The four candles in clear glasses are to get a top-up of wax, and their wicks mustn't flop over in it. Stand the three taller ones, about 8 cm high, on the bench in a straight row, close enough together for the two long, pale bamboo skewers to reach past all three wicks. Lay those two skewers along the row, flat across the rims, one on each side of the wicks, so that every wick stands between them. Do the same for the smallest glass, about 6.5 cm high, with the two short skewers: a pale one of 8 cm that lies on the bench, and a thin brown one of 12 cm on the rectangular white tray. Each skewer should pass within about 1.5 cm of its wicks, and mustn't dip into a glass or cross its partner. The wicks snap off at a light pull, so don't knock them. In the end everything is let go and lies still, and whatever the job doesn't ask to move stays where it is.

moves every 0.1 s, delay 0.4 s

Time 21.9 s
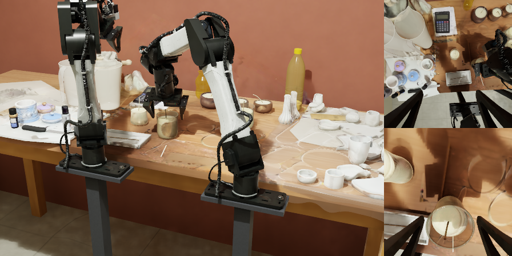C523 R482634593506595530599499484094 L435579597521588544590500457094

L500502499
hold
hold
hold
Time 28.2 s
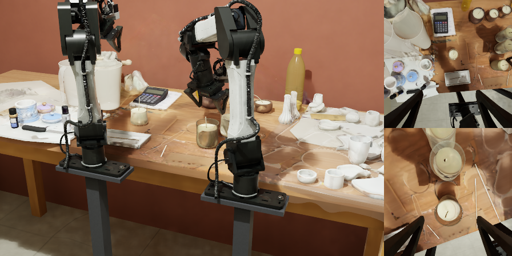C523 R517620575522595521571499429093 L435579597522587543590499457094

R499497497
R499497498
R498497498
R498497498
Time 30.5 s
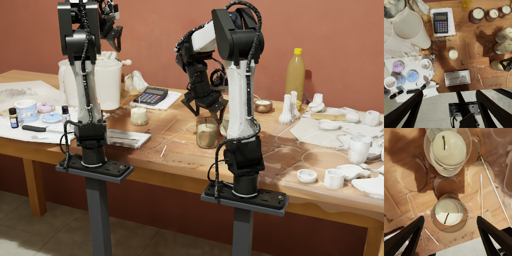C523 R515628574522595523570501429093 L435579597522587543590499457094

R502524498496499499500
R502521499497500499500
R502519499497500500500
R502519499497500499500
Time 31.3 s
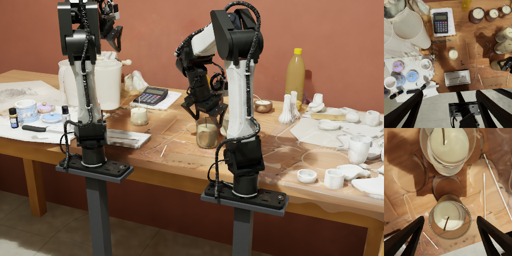C523 R515632574522595523570501429093 L435579597522587543590499457094

hold
hold
hold
hold
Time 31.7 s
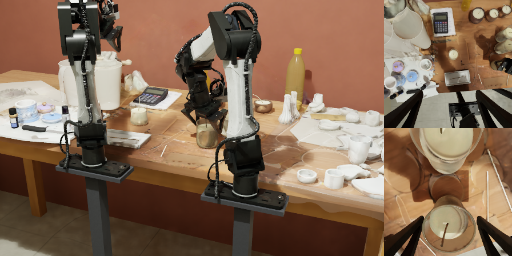C523 R515636574523595521570499429093 L435579597522587543590499457094

R499500499499500500462
R500500499499500500462
R500500499499500500480
R500500499499500500485
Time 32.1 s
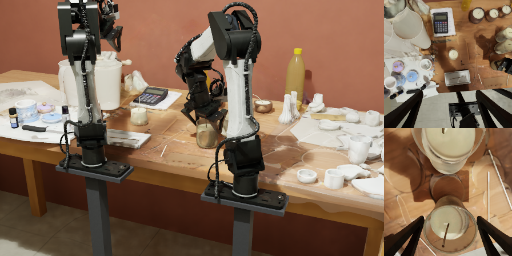C523 R515636574522595521571499430093 L435579597522587543590499457094

R500500499499500500485
R500500499499500500485
R501491499
R501483498
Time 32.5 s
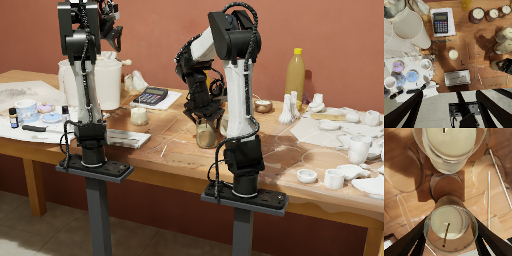C523 R515636574522595521571499430072 L435579597522587543590499457094

R507480503
R511479509
R514480513
R513483512503501499490
R509485509
R507488508
R506490509
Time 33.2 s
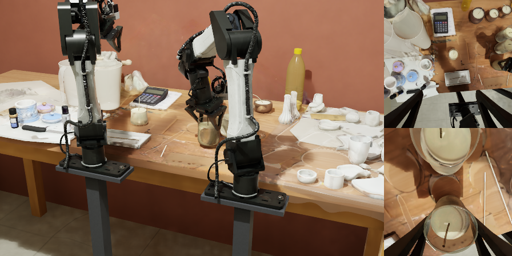C523 R517633574521596518571498429072 L435579597522587543590499457094

R507491510
R508490511503499499490
R507490512504499499490
R504489511504499499490
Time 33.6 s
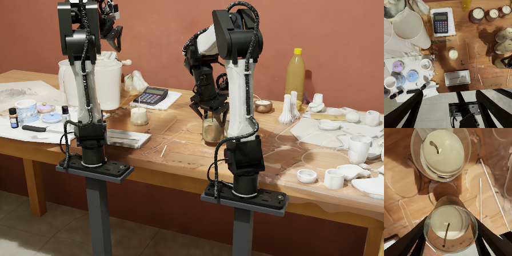C523 R520632576522596518570498429072 L435579597522587543590499457094

R502489510504500499490
R500489509504500500490
R500489508504500500490
R501489507504500499490
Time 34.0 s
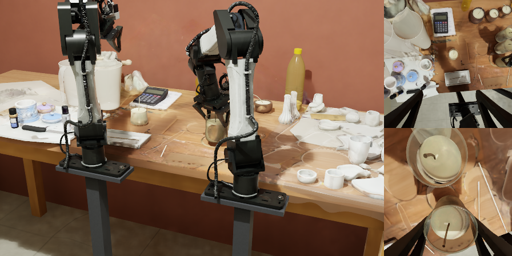C523 R522632577522596517570496429072 L435579597522587543590499457094

R501489507504500499490
R501490507504500499490
R501492504503500499490
R502495502
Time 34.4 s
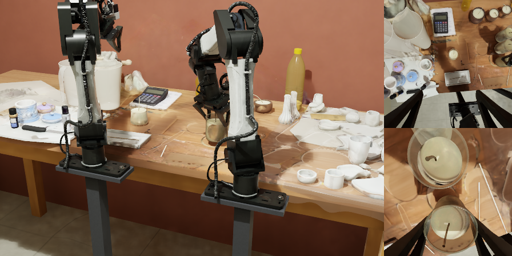C523 R522632578521596517570497429072 L435579597522587543590499457094

R502496501
R502496501
R502496501
R502496501
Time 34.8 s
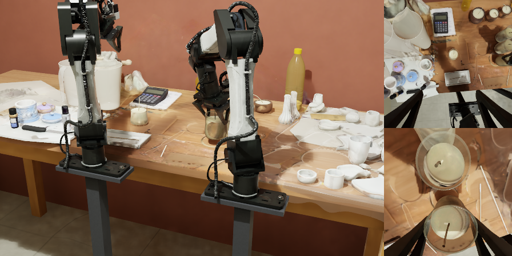C523 R522631579521596519570498429072 L435579597522587543590499457094

R501496501
R500497501
R500497501
R500497501
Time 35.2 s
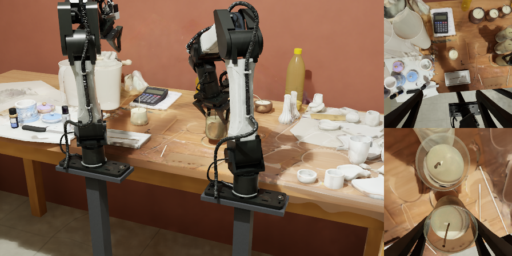C523 R522631579522596519570498429072 L435579597522587543590499457094

R500497500
R500498500
hold
hold
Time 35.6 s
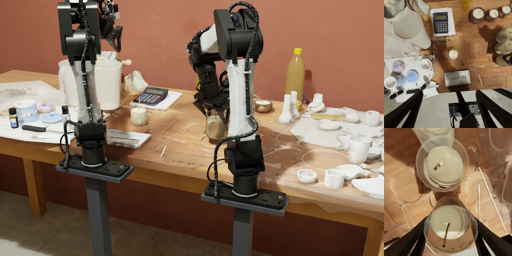C523 R523630579522596519570498429072 L435579597522587543590499457094

hold
hold
R502506503
R504510505
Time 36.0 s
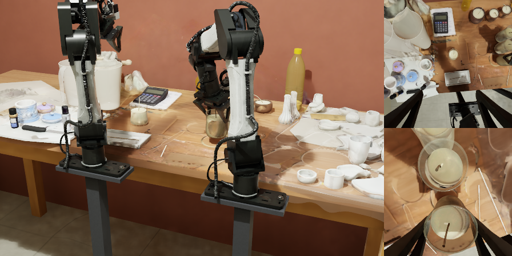C523 R523630579522595520570499429072 L435579597522587543590499457094

R504511505
R504514504
R502517504
R502520503
R501521502
R501524499
R501525498
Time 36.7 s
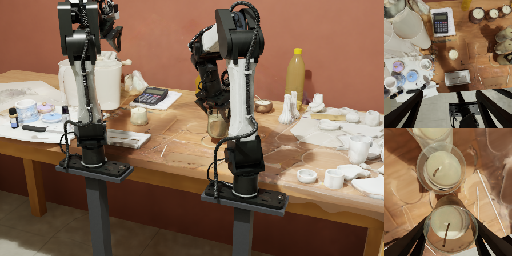C523 R524630580522595521570499429072 L435579597522587543590499457094

R501526497497500500490
R501524497497500500490
R501522498
R500519499
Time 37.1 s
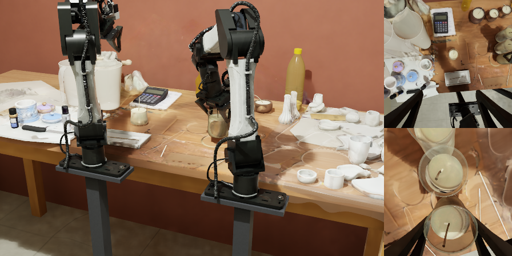C523 R524630581522595522570500429072 L435579597522587543590499457094

R500519499
R500519498497500500490
R500519498497500500490
R500517498497500500490
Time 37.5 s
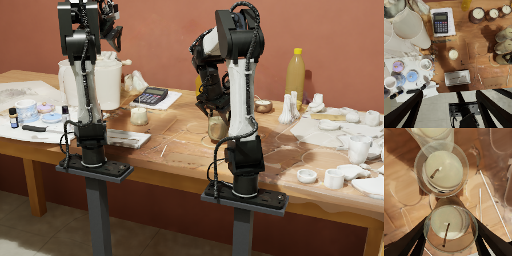C523 R524632580522595522570500429072 L435579597522587543590499457094

R500511499
R500504500
R499503499
R499502498
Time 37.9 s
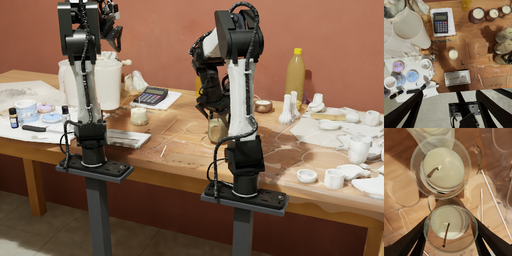C523 R525636580522595520570499429072 L435579597522587543590499457094

R499502498
R499502498
R499502498
R499502498
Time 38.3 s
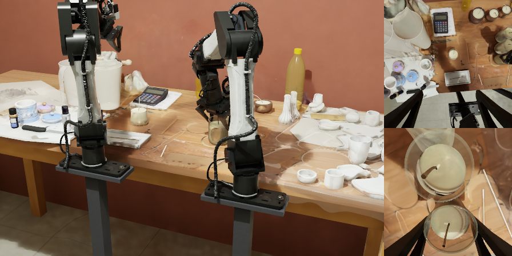C523 R525636581522595521570499429072 L435579597522587543590499457094

R499502498
R499502498
R499502498
R499502498
R499502498
R499502498
R499502498
R499502498
R499502498
R500502498
R499502498499500500523
R499502498499500500523
R500501499499500500518
R500497502
R500495504
R500495503
R500488503
